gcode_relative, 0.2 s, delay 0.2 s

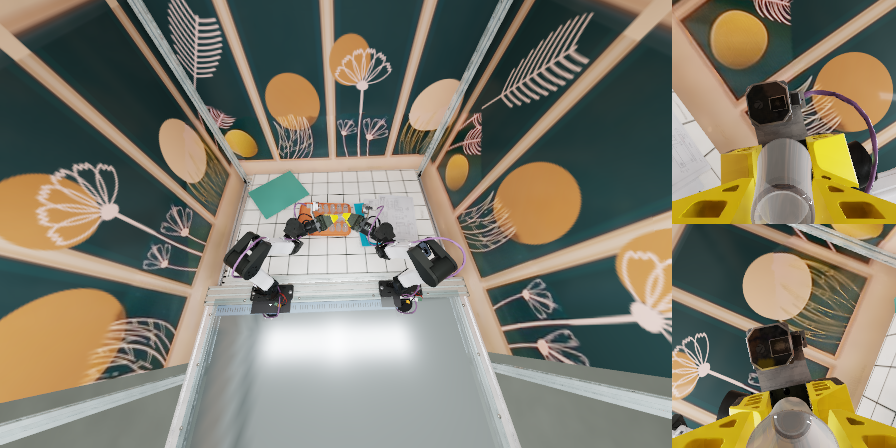R 269 -52 243, 48 85 22, 42 0 -91, 31. L 267 -9 242, 27 -94 20, -57 0 82, 25. Camera -167 -11 946, 49 0 -87, -3 -100 -2

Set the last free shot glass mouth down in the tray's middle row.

T1 G91 G1 X0.0 Y0.2 Z-0.4 A0.0 B0.0 C0.0 S51.9
T2 G91 G1 X0.0 Y0.0 Z0.0 A0.0 B0.0 C0.0 S10.7
